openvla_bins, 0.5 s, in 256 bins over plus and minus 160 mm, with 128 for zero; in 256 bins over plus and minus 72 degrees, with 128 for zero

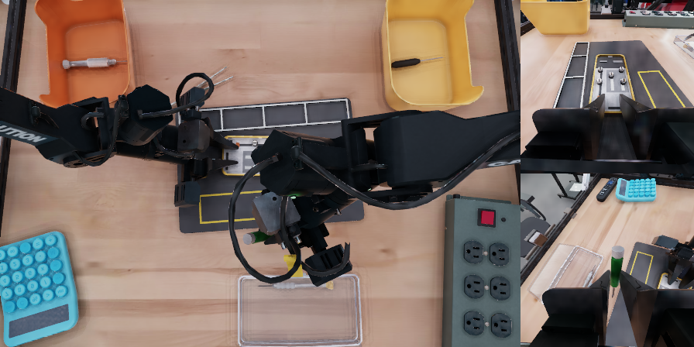R 12 79 576, -51 49 71, -42 -86 29, 14. L -49 -31 703, 83 12 55, -2 98 -19, 21. Camera 699, -1 -19 -98

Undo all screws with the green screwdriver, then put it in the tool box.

141 209 133 147 171 146 0 128 128 128 128 128 128 65
